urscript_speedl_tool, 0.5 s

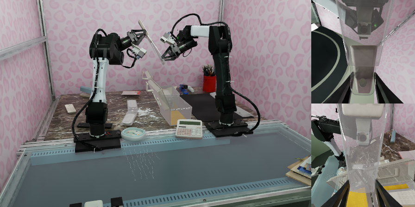R 41 227 1434, -86 44 -25, -7 39 92, 53. L -65 97 1486, 86 -44 26, -6 43 90, 43. Camera 520, 0 32 95, 100 0 0

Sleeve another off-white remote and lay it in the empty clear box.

speedl(in_tool([0.000, 0.000, 0.000, 0.00, 0.00, 0.00]), a=5) # right
rq_move(220) # right
speedl(in_tool([0.002, 0.000, 0.000, 0.00, 0.00, -0.01]), a=5) # left
rq_move(88) # left
